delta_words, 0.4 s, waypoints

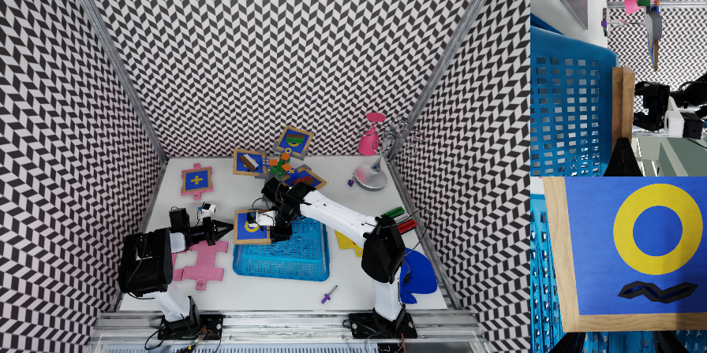R 22 784 378, -28 96 -2, 0 2 100, 60. L -135 789 400, 97 4 23, 3 -100 2, 0. Camera 905, -1 78 63, 100 1 0

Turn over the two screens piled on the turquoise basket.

R right 13 up 21 away 3 tipaway 1 tipleft 1 close 1 L left 8 down 1 away 2 ccw 2
